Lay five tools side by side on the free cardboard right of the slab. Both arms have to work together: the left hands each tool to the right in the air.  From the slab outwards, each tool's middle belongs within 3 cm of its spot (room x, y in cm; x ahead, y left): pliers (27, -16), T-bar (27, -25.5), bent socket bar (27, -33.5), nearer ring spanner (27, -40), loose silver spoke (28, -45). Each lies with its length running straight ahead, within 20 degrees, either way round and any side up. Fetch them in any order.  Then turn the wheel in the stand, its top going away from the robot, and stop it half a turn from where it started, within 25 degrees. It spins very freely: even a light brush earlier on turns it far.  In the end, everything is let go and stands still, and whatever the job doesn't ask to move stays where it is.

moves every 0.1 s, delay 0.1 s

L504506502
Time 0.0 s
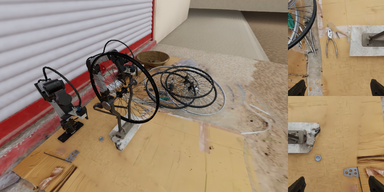C538 R409647373542588478455499411093 L468646485542588477452500412093

L508512504500498500500
L515526509500496499488
L522533513499495497488
L530543519498493495482
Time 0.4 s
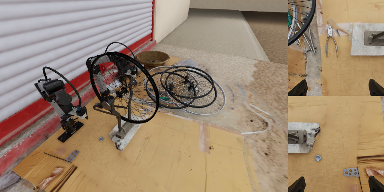C538 R409647373542588478455499411093 L470655488538590480455499411083

L536546521497492492488
L538550522497492489482
L539551522496493487488
L538550524496493485482
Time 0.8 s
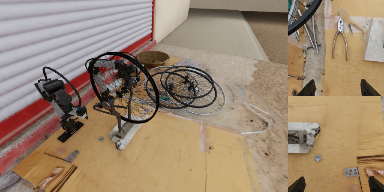C538 R409647373542588478455499411093 L476678496538591484465499406060

L538548525496493483487
L536549525497493483481
L534551526497494483488
L530546524498494484485
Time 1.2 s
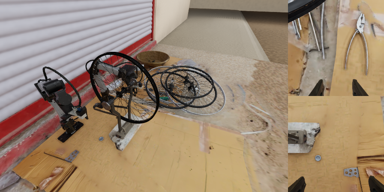C538 R409647373542588478455499411093 L482699505546588487475498403037

L526539523498495484491
L524522516499497484491
L522511512499498486500
L519500506499500488500
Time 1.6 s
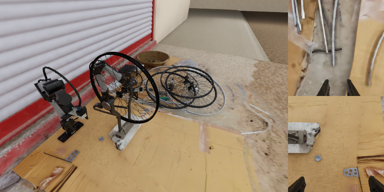C538 R409647373542588478455499411093 L484713512552585489482499402025

L515495503499501491500
L510495501499501494500
L506497500499501496500
L504499499499501497500
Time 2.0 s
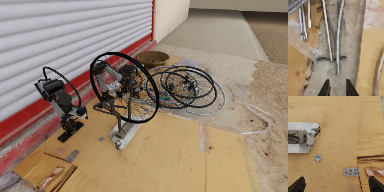C538 R409647373542588478455499411093 L487712513557581490482500402025

L502499499
hold
hold
L502499499
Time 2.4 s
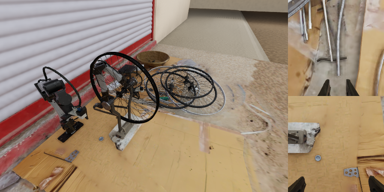C538 R409647373542588478455499411093 L487712513558581490482500402025

L502499499
hold
hold
hold
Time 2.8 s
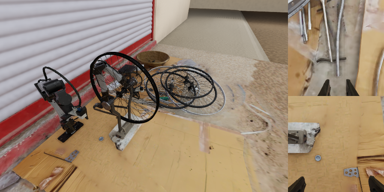C538 R409647373542588478455499411093 L488712512558580489482500402025

hold
hold
hold
hold
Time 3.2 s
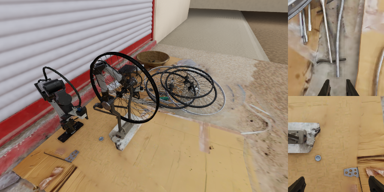C538 R409647373542588478455499411093 L488712512559580488481499402025

L504506499500500502500
L508512499501500503500
L511518498501500504493
L515517498501500502493
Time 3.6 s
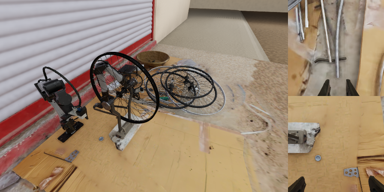C538 R409647373542588478455499411093 L487717512555583488481498402022

L517512500
L516509500502499497500
L513508501502498496500
L510509501502498497500
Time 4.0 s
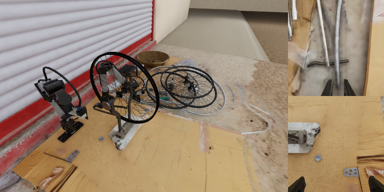C538 R409647373542588478455499411093 L490723512554583487480498402018

L506510501502498498500
L503511500
L503507500
L503503500
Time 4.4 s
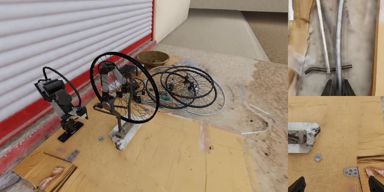C538 R409647373542588478455499411093 L491726512555583488480499402018

L503497501
L501495500
L501495500501498501482
L501495500501498501482
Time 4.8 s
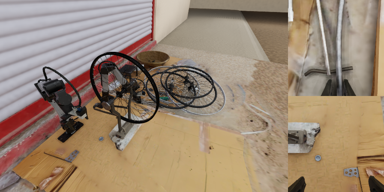C538 R409647373542588478455499411093 L491726512556582488480499402008

L501495500501498501493
L501495500501498501493
L501495501501498501493
L498488501
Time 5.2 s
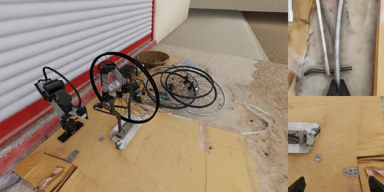C538 R409647373542588478455499411093 L491726512555583489481499402008

L496481502
L486469498
L481460494500500498493
L467460481500502496493
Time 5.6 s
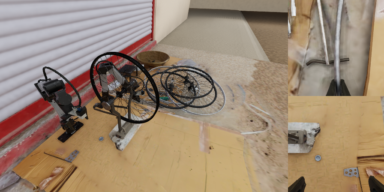C538 R409647373542588478455499411093 L487719512553584490482500402008

L451469469499504497493
L441484464499504500493
L443490467
L459493478500499501493
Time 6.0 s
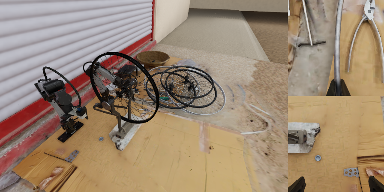C538 R409647373542588478455499411093 L470710500555582486474501403008

L471494487
L486497496500496500493
L495499502500496500493
L503498503499497499493
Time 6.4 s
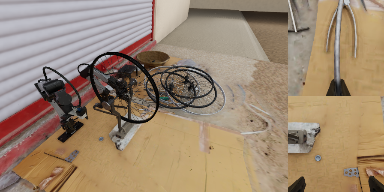C538 R409647373542588478455499411093 L462709496553584485473500404009

L507497502
L508496501499499497493
L509495501499499497493
L509494501499499496493
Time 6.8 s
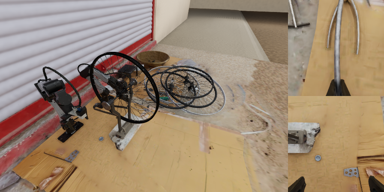C538 R409647373542588478455499411093 L461710496552585486474500403009

L509493500499499496493
L509493500499500496493
L509492500499500496493
L510492500499500495493
L510492499499500495493
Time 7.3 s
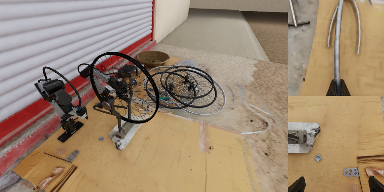C538 R409647373542588478455499411093 L461711497551585487474500403009

L510492499499500495493
L510492499499500495493
L510492499499500495493
L510492499499500495493
L510492499499500495493
L512484496496500493493
L513477493494501492493
L516460487489501488493
L519444481484502485493
R502496504501499497500 L520425476478503482493
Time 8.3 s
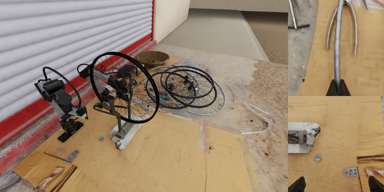C538 R409647373542588478455499411093 L463705495555581481474495404009

R505492508502499494500 L518415472474504481493
R510483516504497487500 L512410471471505482493
R514474524505497481500 L507409470470507483493
R518462533507495474494 L503408472470509484493
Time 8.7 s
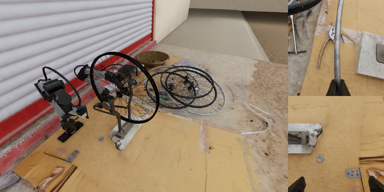C538 R411645375548586481456504410093 L467681488568563462470477407009

R522456539509493469494 L500406472471510484493
R524452542512491467493 L495404473472511484493
R525450543514490467500 L491403474473512483493
R525447543515489467494 L487402476474514483493
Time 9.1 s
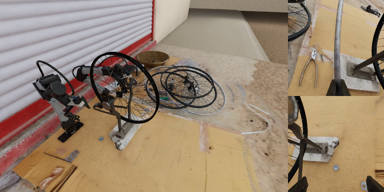C538 R415633385571570490465523409085 L467656482571542444461458418009

R524444543515488467500 L484401477475515483493
R520439543515486467494 L480399477477516482493
R518435543515485467500 L476397477479517482493
R514430543515483468494 L470400477480518482493
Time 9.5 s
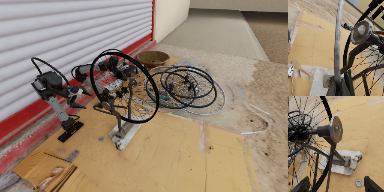C538 R421618397589545506484543411078 L463630476568520429448445435009

R511428544515481469500 L466403478482519483493
R506423544514479469494 L460408478483521483493
R501420545513478469500 L455409477485522484493
R494416546512477470494 L449412477486524484493
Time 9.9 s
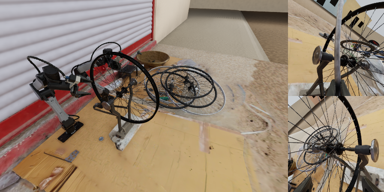C538 R425600408595518526512556418071 L453604471557498418432442454009

R488413547511476470500 L445416477487525485493
R482410546510475471493 L441423478488527486493
R477408545509474471495 L438427479489528486493
R473411543508474472493 L439434480490529487493
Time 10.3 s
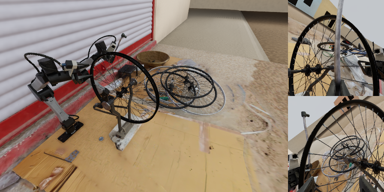C538 R424577420588489547544558432063 L437582463531483407418445483009

R469416542507473473495 L441440482490530488493
R467426538507475475494 L447450484490529490493
R466434534506477477500 L452456485490529491493
R469450526505482482500 L461465487491525492493
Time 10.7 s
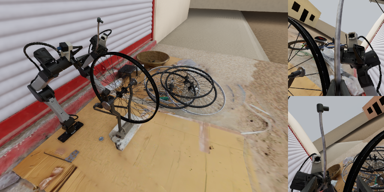C538 R418555431568466565572549450056 L420567456496474404414452517009

R472462520503485486500 L467471488491522492493
R479477512502491491500 L476478492492516493493
R486486508501494494500 L482482495492511494493
R492493504501498498500 L489485500494505495493
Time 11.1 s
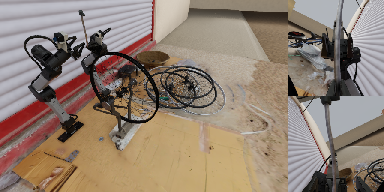C538 R413547435557457570582541459056 L412562451473470409419456539009

R495497501 L493488502495501496493
R497498500 L496492503496499497493
R497498500 L498496503498499497493
R498499501 L500497503498498498493
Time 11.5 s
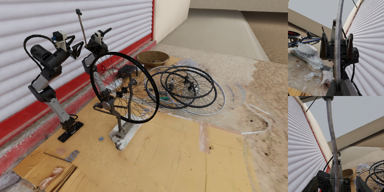C538 R412546435556456571582541460056 L412562450471470409420456540009

L499497503498498498493
L499496502497498498493
L500496502497498498493
L500496502497498498493
L500496502497498498493
L500496502497498498493
L500496502497498498493
L500496502497498498493
